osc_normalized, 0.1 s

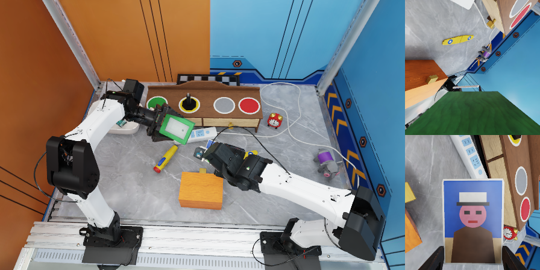R 244 -79 178, 69 10 -72, 71 -31 64, 63. L 337 99 211, -2 -86 -50, 61 -41 68, 85. Camera -134 -26 905, 54 4 -84, 4 -100 -2

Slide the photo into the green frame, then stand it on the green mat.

[0.006, 0.014, 0.003, 0.005, -0.003, -0.003, 0.54, 0.000, -0.006, 0.002, -0.010, 0.001, 0.001, 0.08]
